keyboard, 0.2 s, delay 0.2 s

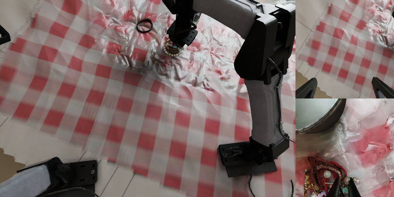R 170 525 431, 17 98 12, 80 -6 -59, 15. L -302 237 196, -6 88 48, 99 1 11, 92. Camera 547, 6 94 33, 100 -6 0

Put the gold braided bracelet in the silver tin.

R> x1
